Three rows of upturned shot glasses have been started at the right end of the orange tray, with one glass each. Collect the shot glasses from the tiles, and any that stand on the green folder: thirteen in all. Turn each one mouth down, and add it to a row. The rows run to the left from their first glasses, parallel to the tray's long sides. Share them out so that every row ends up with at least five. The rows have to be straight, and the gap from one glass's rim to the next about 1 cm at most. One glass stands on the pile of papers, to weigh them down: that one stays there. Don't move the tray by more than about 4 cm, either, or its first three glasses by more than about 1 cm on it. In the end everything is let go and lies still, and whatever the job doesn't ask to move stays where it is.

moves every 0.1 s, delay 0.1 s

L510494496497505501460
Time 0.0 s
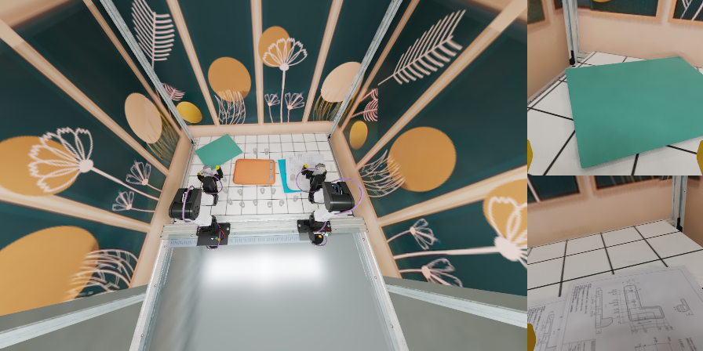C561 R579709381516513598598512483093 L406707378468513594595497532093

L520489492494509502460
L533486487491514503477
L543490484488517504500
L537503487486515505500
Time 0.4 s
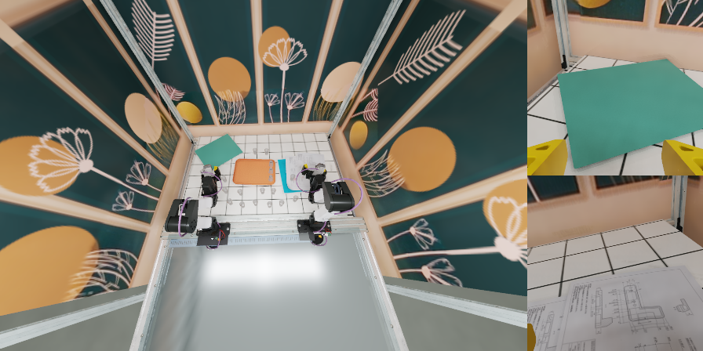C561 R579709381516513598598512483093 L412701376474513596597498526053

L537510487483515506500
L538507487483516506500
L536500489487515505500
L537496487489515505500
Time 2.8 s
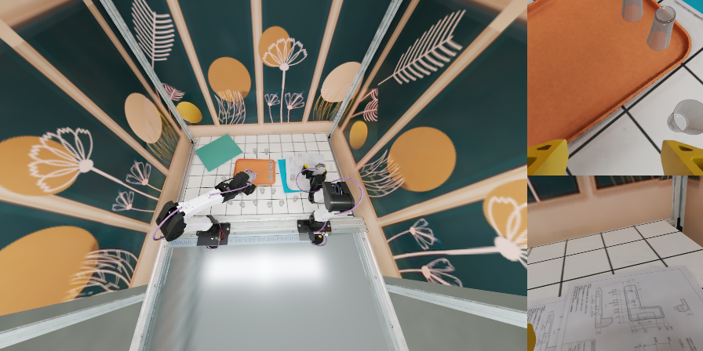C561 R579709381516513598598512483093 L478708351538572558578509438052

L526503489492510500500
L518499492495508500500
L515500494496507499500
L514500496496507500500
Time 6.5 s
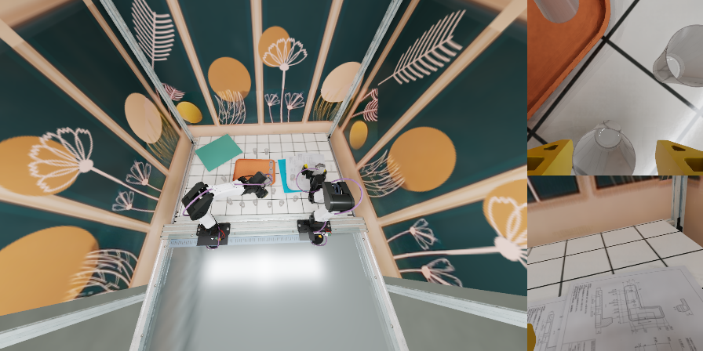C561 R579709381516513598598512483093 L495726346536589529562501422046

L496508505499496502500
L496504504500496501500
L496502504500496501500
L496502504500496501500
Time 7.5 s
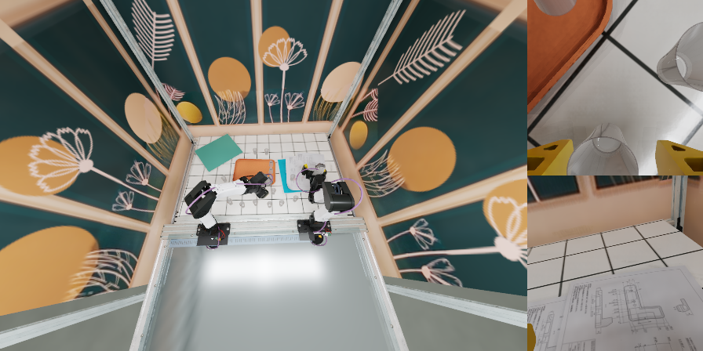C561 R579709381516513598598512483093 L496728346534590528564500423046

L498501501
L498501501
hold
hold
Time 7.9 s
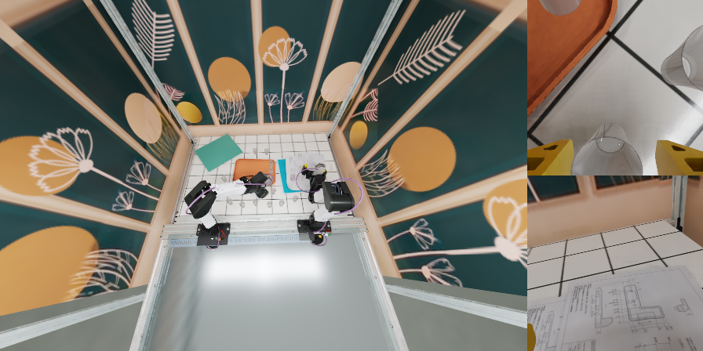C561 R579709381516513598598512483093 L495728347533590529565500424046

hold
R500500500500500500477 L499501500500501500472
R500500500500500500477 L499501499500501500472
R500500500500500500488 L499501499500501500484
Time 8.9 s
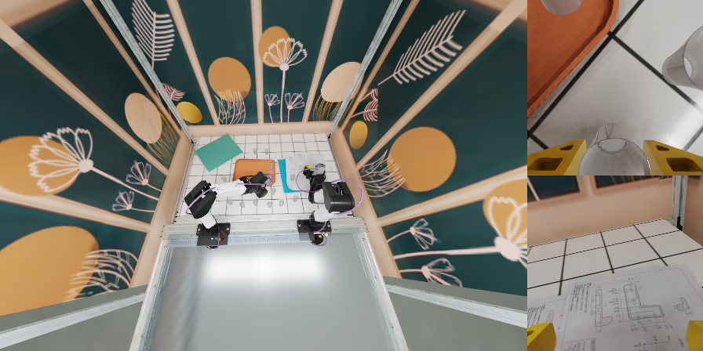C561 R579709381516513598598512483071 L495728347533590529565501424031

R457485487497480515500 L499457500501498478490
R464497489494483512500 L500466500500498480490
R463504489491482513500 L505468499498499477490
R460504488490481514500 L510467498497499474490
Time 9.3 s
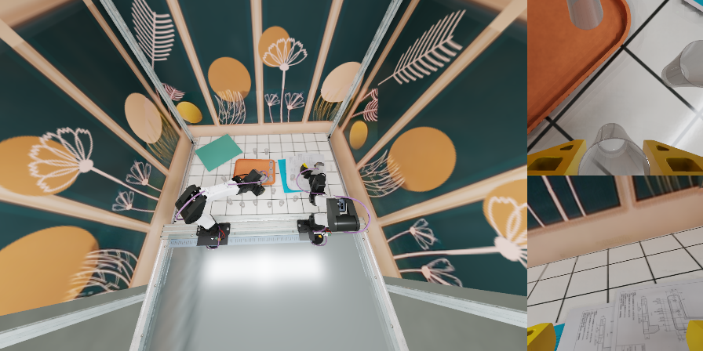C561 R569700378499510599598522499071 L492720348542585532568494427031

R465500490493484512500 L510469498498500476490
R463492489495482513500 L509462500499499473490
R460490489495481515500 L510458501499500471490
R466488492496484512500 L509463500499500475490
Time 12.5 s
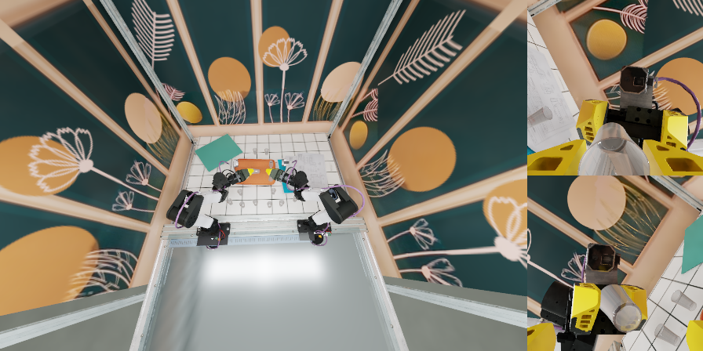C561 R501679356409485540511582556071 L482681358591488540509411454031

R488481496504494507500 L504483494505500491490
R491482497505495506500 L502485493505500493490
R494484497505496505500 L500485494505499494490
R496485498505497504500 L500486493506499495490
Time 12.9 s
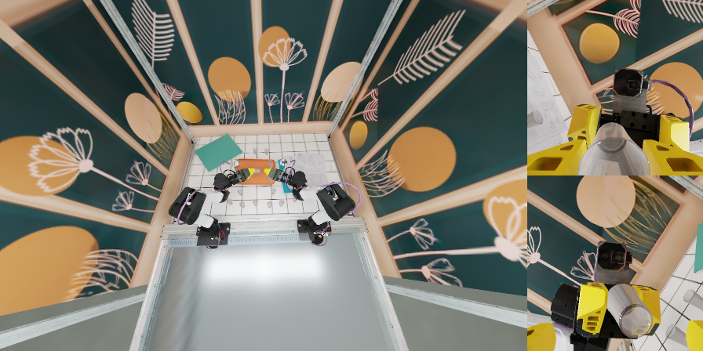C561 R499678356409482536506583556071 L483680358590484541505411455031

R496485498504498504500 L500488493505500496490
R496487498504498503500 L501489493505500496490
R496487499504498503500 L500490494504500497490
R497489499503498503500 L500491496504500498490
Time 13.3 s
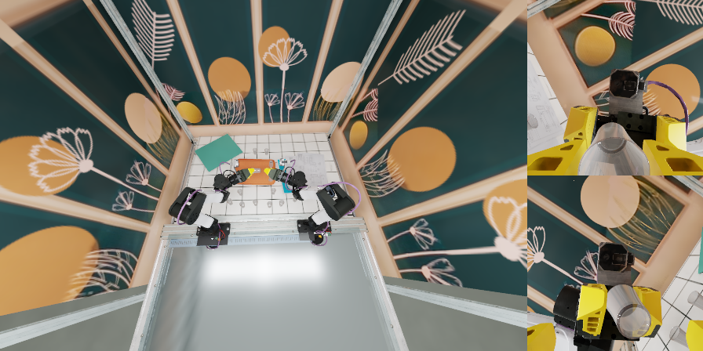C561 R499676355409480535504582557071 L483679357590481540503412453031

R498493499 L499494498
R499498499 L499496498
L500497499
L500498499
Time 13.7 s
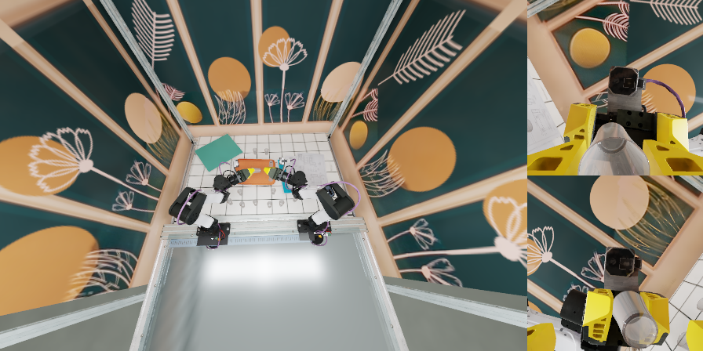C561 R498674355409477533502581559071 L483677357589479540502413451031

L500498499
hold
L500498499
hold
hold
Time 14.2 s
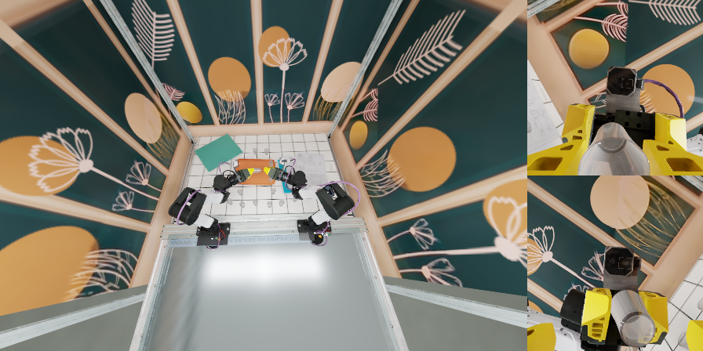C561 R498674355408477533501581559071 L483677356589479540502413450031

hold
hold
R498509501499500498489
R496516502497500497489
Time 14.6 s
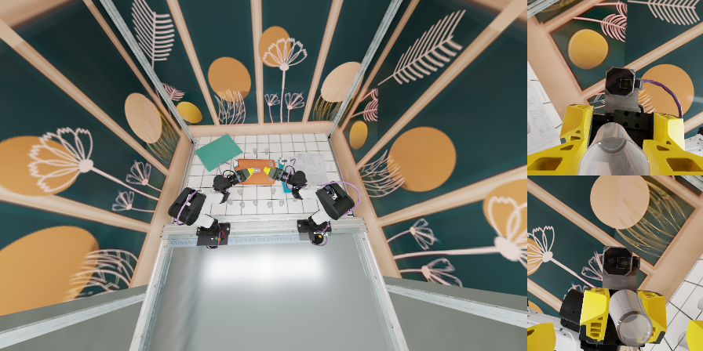C561 R498674355408477533501581559069 L483677356589478540501413450031

R497515502497500498494
R492509500499498499500
R489502499501497500500
R488499498502497500500
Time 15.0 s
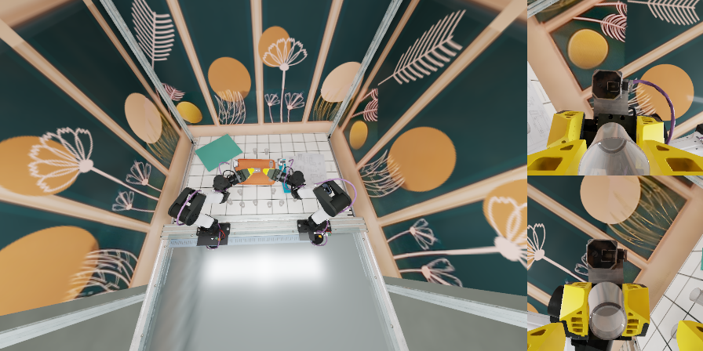C561 R496679356407481533503583556061 L483677356589478540501413450031

R489497498502497500500
R491497498
R491499499501498500500
R493501500
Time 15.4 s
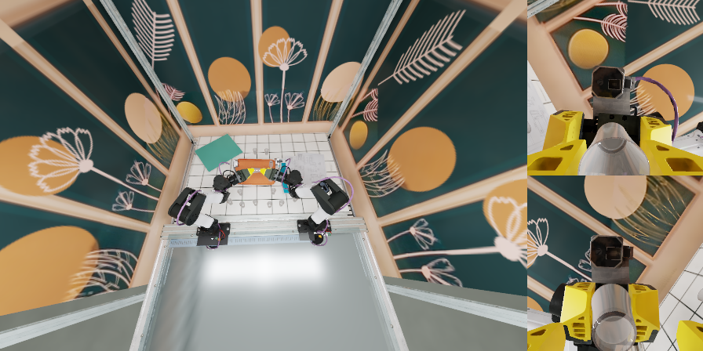C561 R492677356407480529500582557061 L483677356589479540502413450031

R494503501501499499500
R493502500501499499500
R494501499
R496501499
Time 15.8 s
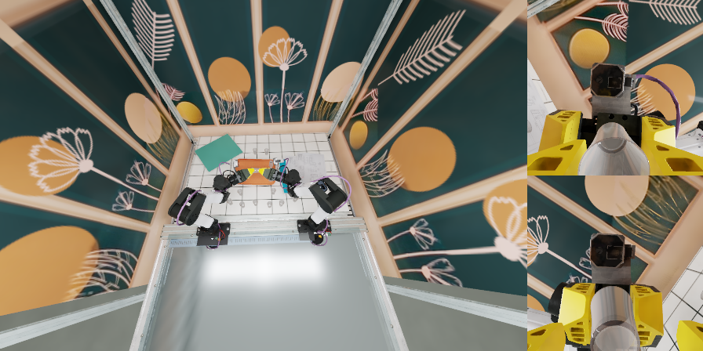C561 R490678356406480528499582557061 L483677356589479540502413451031

R499502500
R499502501
R499502501
R500503501
R500503501
R500503501
R500503500
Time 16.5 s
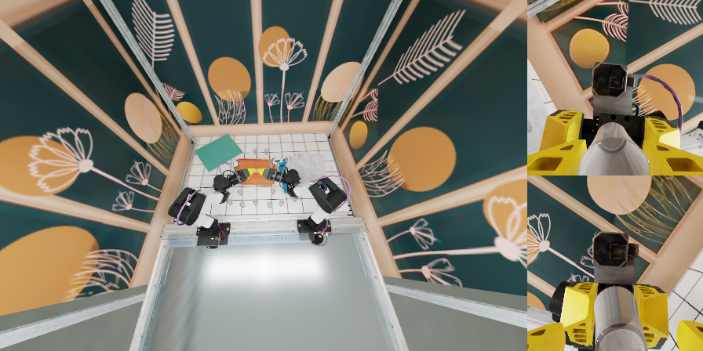C561 R489677355406480527499582557061 L483677356589479540502413451031

R500503500
R500503500
R500503500
R500503500
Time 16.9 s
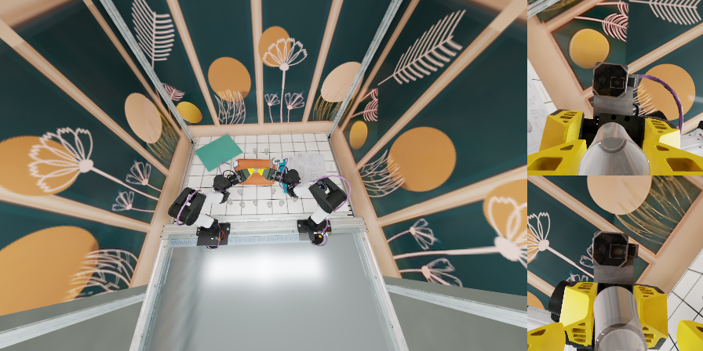C561 R489677355406480527500581558061 L483677356589479540502413451031

R500502500
R500502500
R500502500
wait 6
R500500500500499500460
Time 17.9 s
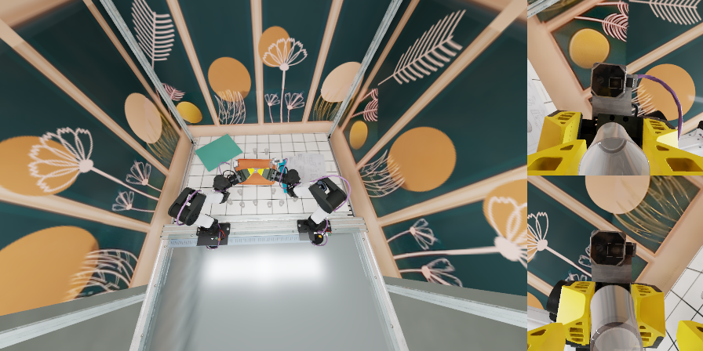C561 R489678355406481527500582558061 L483677356589479540502413451031

R500500500500499500460
R500500500500499500470
R500501501499500500486
R500501501499500500487 L500498499
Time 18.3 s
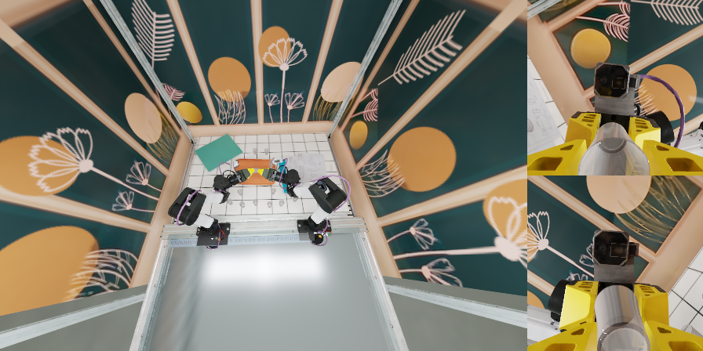C561 R489678355406480527499581558025 L483677357589480541502413451031

R500501501499500500487
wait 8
L500499500500500499521
L500499500500500499521
L500499500500500499516
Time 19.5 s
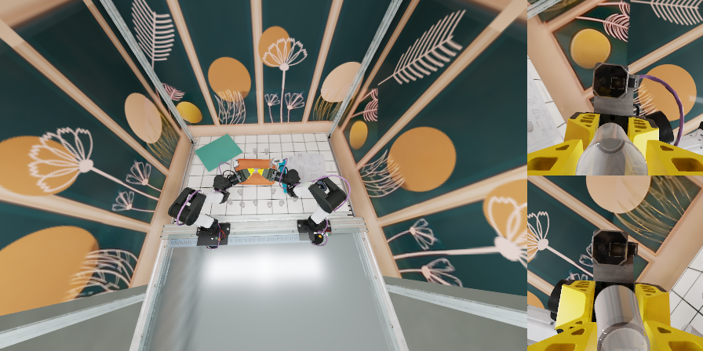C561 R489678355406481527500582557025 L483677357589479540502413451043

R501495499
R501494499
R501494499
R508495501504499496490 L494502499501501505500
R515496503506498492490 L488503498503502509500
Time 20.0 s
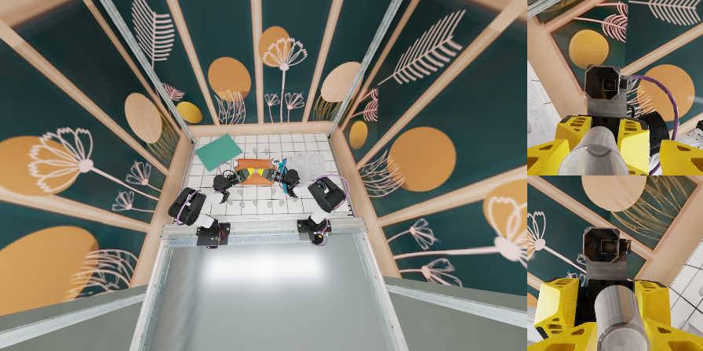C561 R489679355405482527500583556025 L483677356589479540502413450051

R521498509509495485490 L483507493505503516500
R524502516511495480490 L480512490507503520500
R521511521511494476490 L484520484506504524500
R517517517510491474490 L489531482504505526500
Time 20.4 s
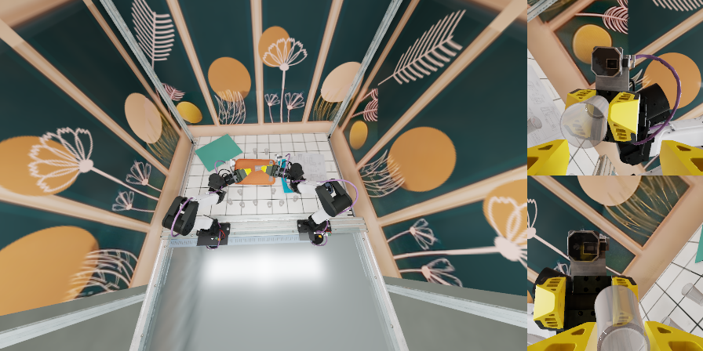C561 R495677360403491524509578563025 L478674354591484537509419442051

R512518514510489474490 L493540482501505528500
R512518513511488474490 L495542482500505528500
R512518514511488474490 L496541482500504528500
R512523515510489473490 L496541480500504528500
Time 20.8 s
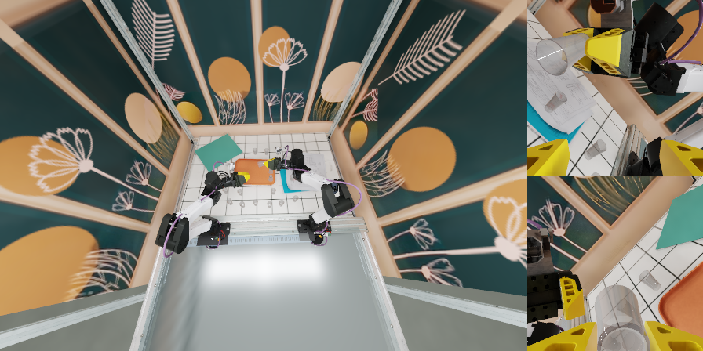C561 R499678369402512519522566572025 L476678347594501533524428434051

R512532516507489473490 L496541478500504528500
R512537514505489472490 L497542477500503528500
R513536514505490472490 L497541477501503528500
R514533515506491472490 L496540478502502528500
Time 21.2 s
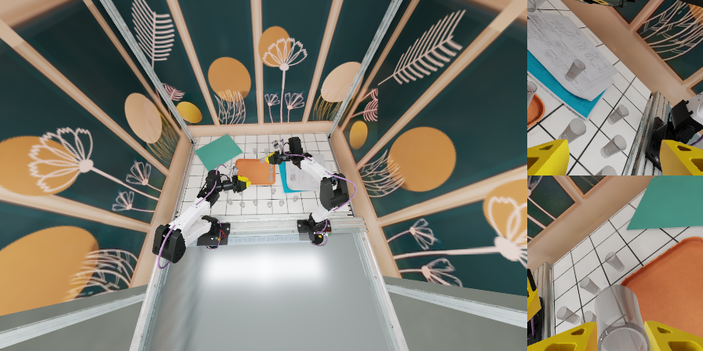C561 R500681378407533513529550581025 L477684341594520529535439429051

R514531516507491473490 L495539480503501528500
R514532516507491472490 L495537480504501529500
R514533517507491472490 L495536481505501529500
R514532516507491472490 L494535483505500529500
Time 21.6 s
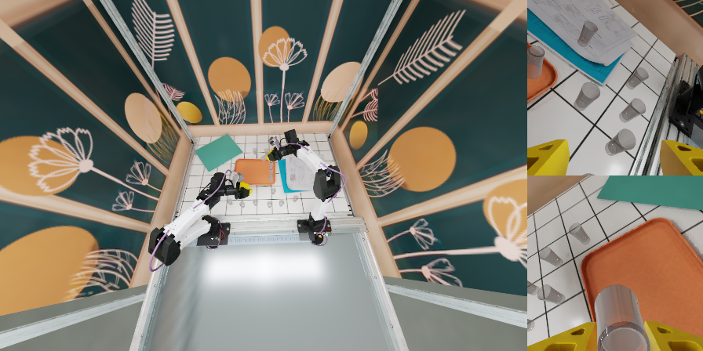C561 R502686386416554511534534588025 L478692334588539526544452424051

R513532515507491472490 L493535485506500528500
R512532515507491472490 L492535486506499528500
R510533514506490472490 L492534488507499528500
R508533511506490473490 L492532491507499528500
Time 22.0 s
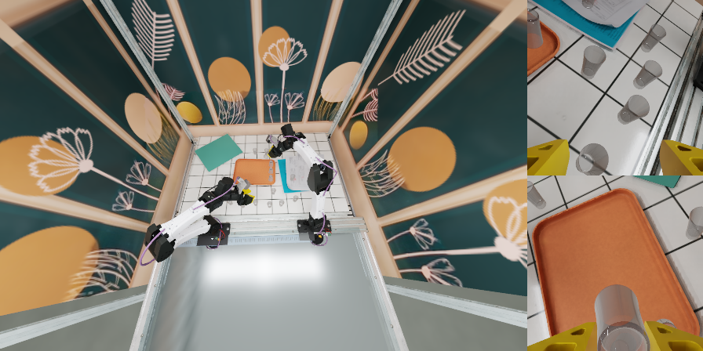C561 R504691395431571514535515593025 L480700327579556525549468419051

R508529504503492479490 L490526497505498523500
R508528501502493481490 L490526501504497521500
R507525501502494483490 L490524501504498520500
R505523504503494484490 L492523499504499519500
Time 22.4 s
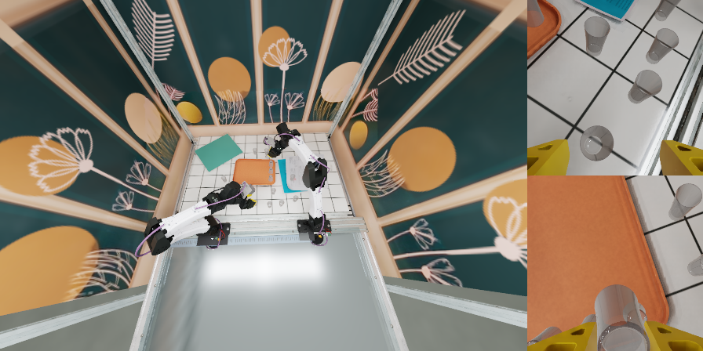C561 R505697398444581515531504595025 L481705324570566528551480416051

R504523502502495485490 L492520500504499517500
R503521500501495487490 L491518502503499516500
R503520498501496488490 L491516503503499515500
R503520498500496489490 L491516502503500515500
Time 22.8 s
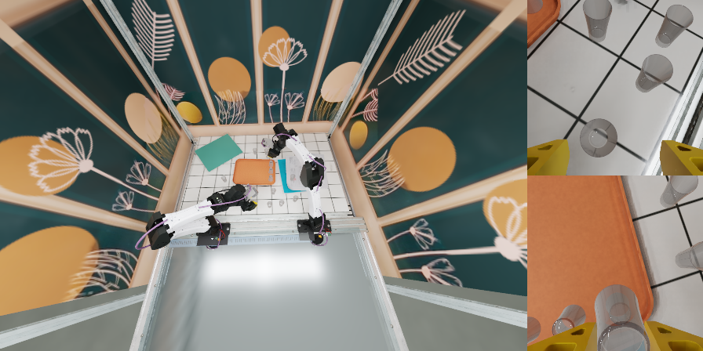C561 R506701401454587518527494596025 L482709323562573530552490415051

R502520498500496489490 L491516501502500514500
R502520498500496490490 L491515501502500514500
R502517497499496492490 L490513502501500512500
R502513496498497495490 L490510501501500510500
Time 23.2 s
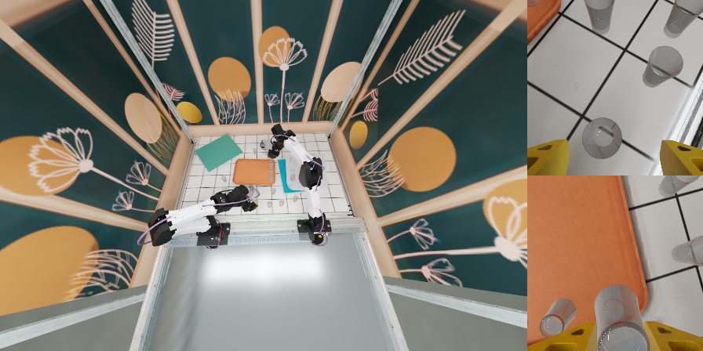C561 R507704401460590520525489596025 L483712323557576531552496415051

R501512496498498496490 L489508501500499509500
R501512496497498497490 L489508500500499508500
R501512496497498497490 L490508500499500508500
R500511495497498497490 L490508500499500508500
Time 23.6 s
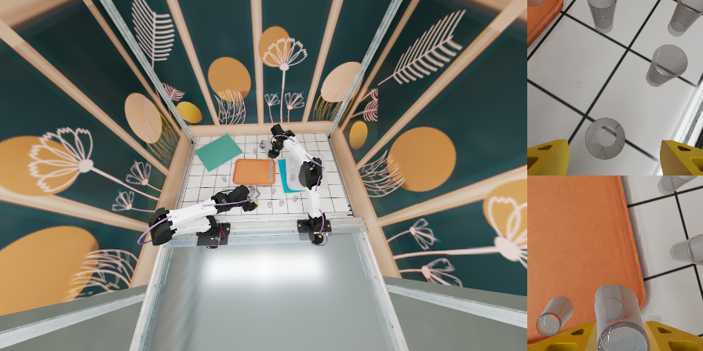C561 R507704402462590520524488596025 L483712324556576532552497415051

R500511495497498497490 L491508499499500507500
R500507496498499498490 L492507500499500505500
R500504497 L494505500499499504500
R501501498 L497503500
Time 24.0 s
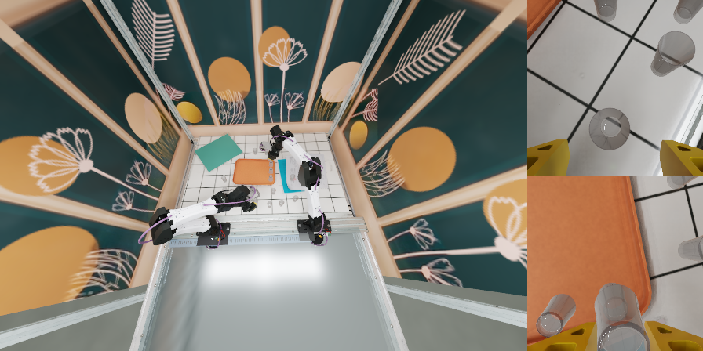C561 R507707401463591518522490597025 L481714324552579531552500414051

hold
hold
hold
hold
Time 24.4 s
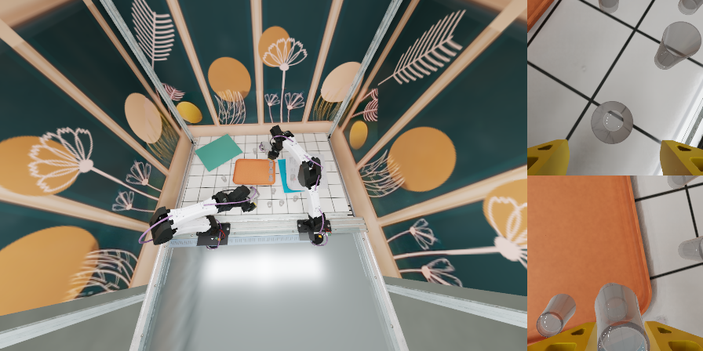C561 R507707401463591518522490597025 L480714324550581531552501415051

hold
hold
hold
R500497501
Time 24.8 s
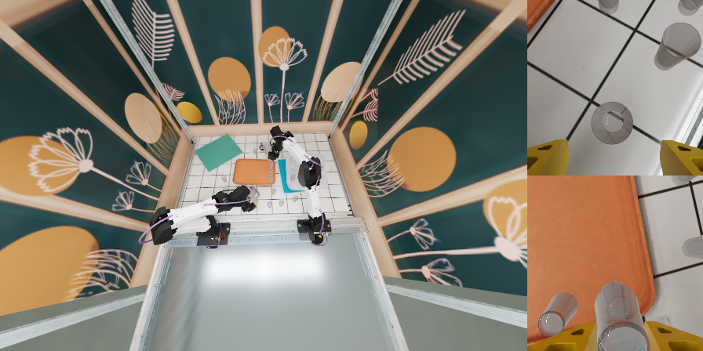C561 R507707400464592517522490597025 L480714324550580531552501415051

R500497501
R500497501
R500497501
R500497501
R500497501
R500497501
R500497501
R486502502501499500490 L502508502499500502494
R472507504 L504517505497500505494
R460512506501498500490 L506523506496500507500
R471528506498499499490 L509523507496501506500
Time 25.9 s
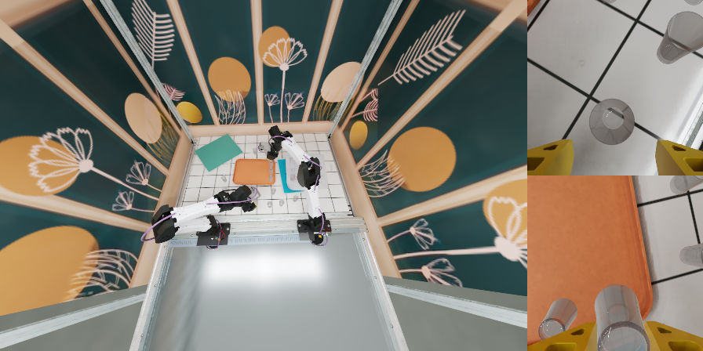C561 R503706401463591519520488597025 L480718324546584529552501415046

R490539504495502497490 L511518508497501504500
R504539505494504497490 L510512507498501502500
R508536507496505498490 L509509506499501501500
R507534510497504499490 L508508505499501501500
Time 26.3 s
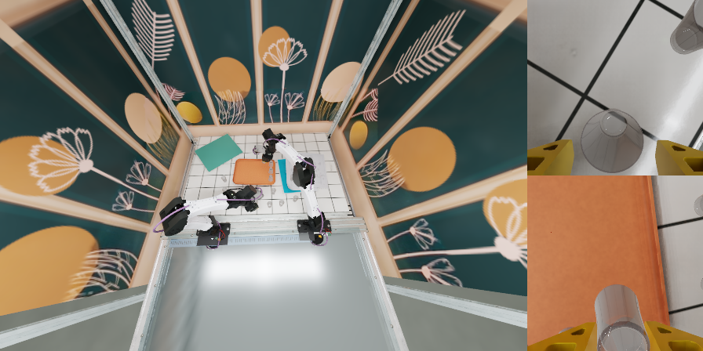C561 R497713399465592515517491598025 L482725325539589525552501415046

R506532511497504499490 L507508504
R504527512499504499490 L506507503499501501500
R504525511499504499490 L504504503
R505524510499504499490 L503501502
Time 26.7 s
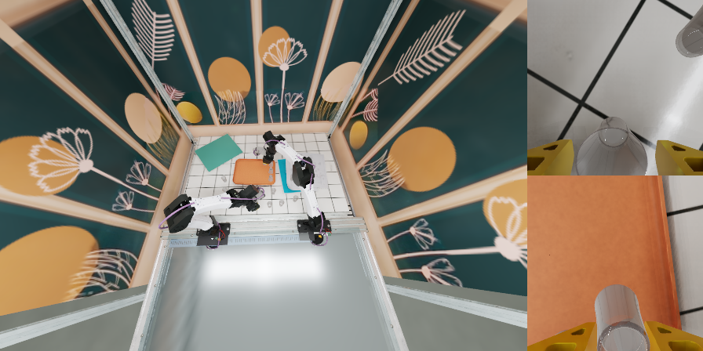C561 R498718399466593513518493598025 L483728326537590523552501415046

R505524509498503499490 L502500501
R506526509497504499490 L502500501
R507527509497504499490 L502500501
R506523508498503499490 L502500501
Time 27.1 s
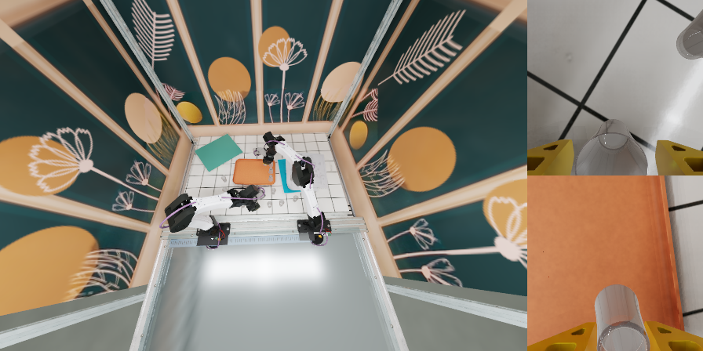C561 R499721400467594512519494598025 L483728326537590523552501415046

R504518508499503500490
R503516507
R503516507
R503516507
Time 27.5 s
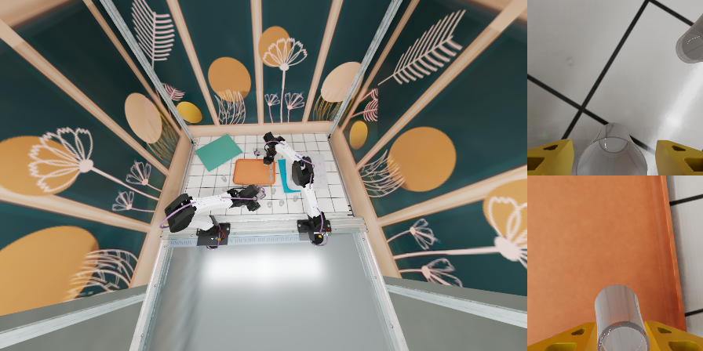C561 R500722400467594511519495598025 L484728326537590524552501415046

R503515507
R503514506
R502511503
R500505502
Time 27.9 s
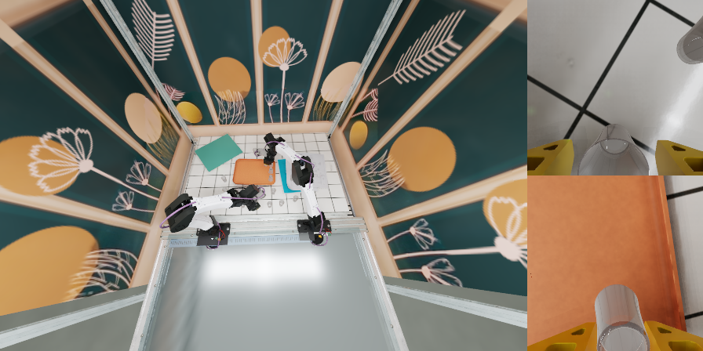C561 R500726402468594511521495598025 L484728326537590524552501415046

hold
R499498500
R499498500
R499498500
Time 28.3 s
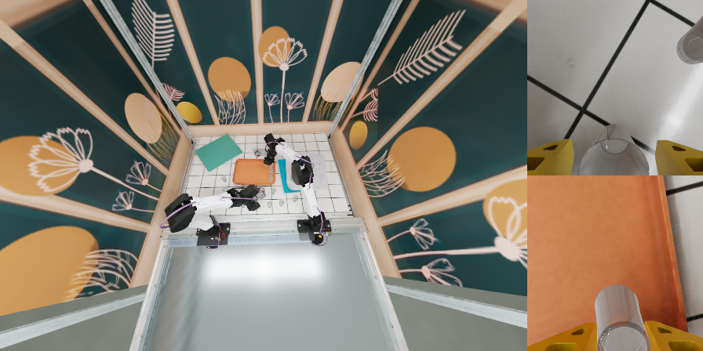C561 R500727402468594511522496597025 L484728326537590524552501415046

R499498500
R499498500
R499498500
R499498500
hold
R499498500
hold
R499498500
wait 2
R500501498
R501501498
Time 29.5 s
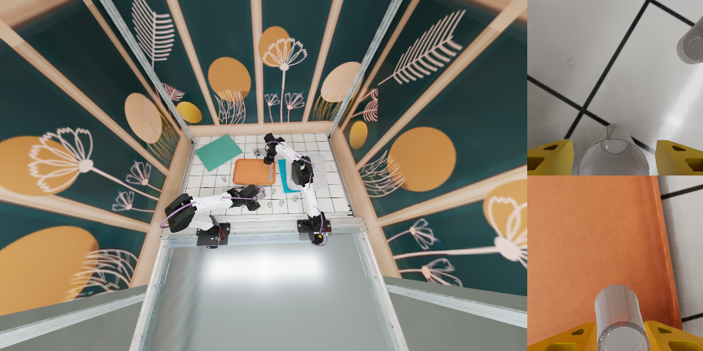C561 R500726402467594512522495597025 L484728326537590524552501415046

R500501498
R501501498499500499540 L499501500500500500472
R500501498499500500540 L499501500500500500472
R500501499499500500533 L499501500500500500484
R500500499500500500508 L499501499500500500487
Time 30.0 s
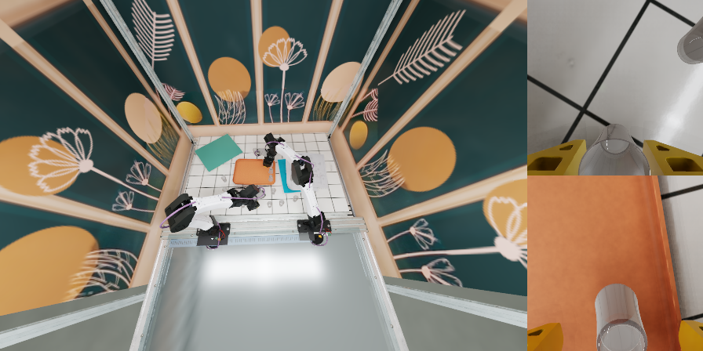C561 R500726403467594512522495597065 L484728327537590524552501415032

L499501499500500500487
L499501499500500500487
hold
hold
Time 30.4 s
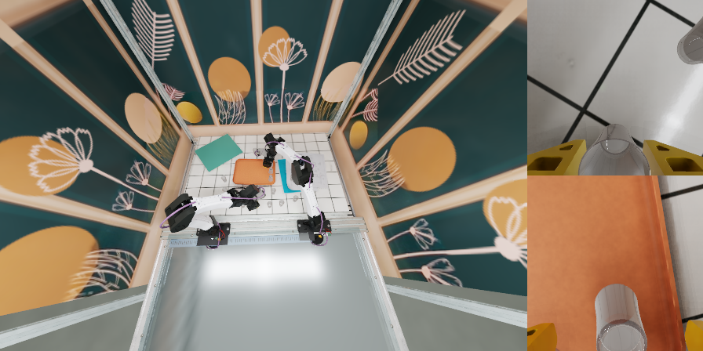C561 R500726403467594512522495597070 L484728327538590524552501415032

R501486499502500501500 L499486499502500496490
R501472499504500502500 L499472499505500492490
R500461498501502509500 L500464500503498485490
R499451496499505516500 L500460501499497481490
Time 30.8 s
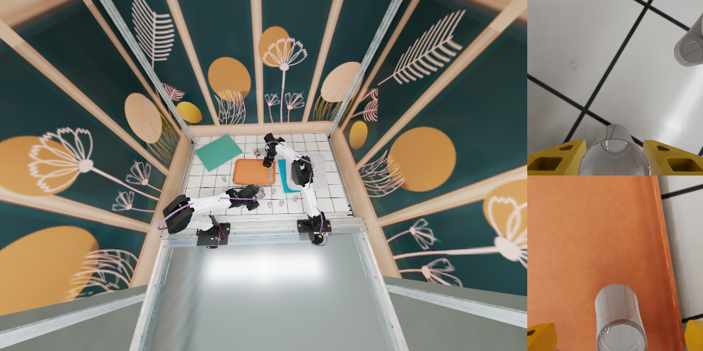C561 R500726402467594512522495597070 L484724327542587526552501415032

R498441493497507523500 L499466502495496480490
R499436490496508527500 L500469501493496479490
R498439484494508529500 L502468501492496477490
R494445483494508530500 L504465503493496475490
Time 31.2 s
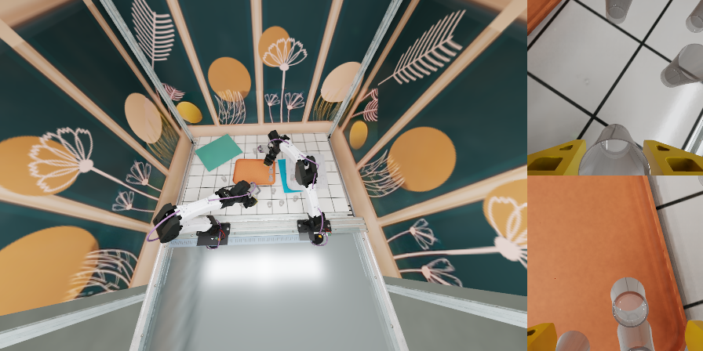C561 R502716400455589509529506595070 L482716328555579526556489418032

R491448482495508531500 L506462506493496473490
R490448482496508531500 L506461506493497473490
R491446483498508532500 L506461507494498472490
R491444484499508532500 L506460508494498472490
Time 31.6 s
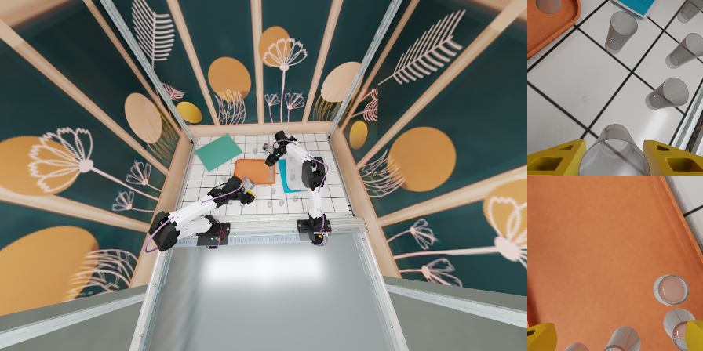C561 R502709392437577504536524590070 L481708332569567526557471423032

R492444483500508532500 L505460509495498472490
R492445482500508532500 L505459510495498472490
R492446481500507533500 L505459511496499472490
R493446481500507533500 L505459512496499472490
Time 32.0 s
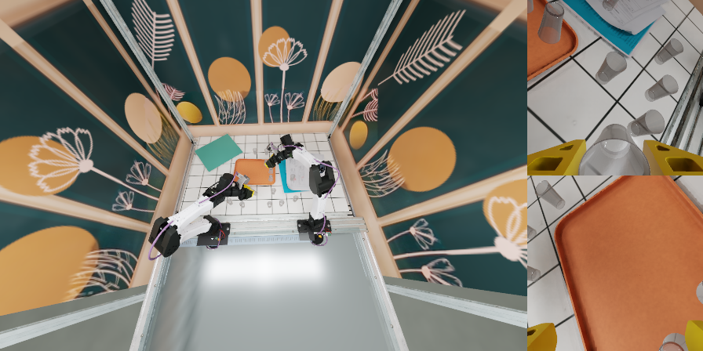C561 R502702385423564506539539583070 L480703335580554527554455429032

R493446481501507533500 L504458513496499472490
R494446480501507532500 L504458514496499472490
R494445479502507532500 L503459516496499472490
R495444478503507532500 L503462516496499472490
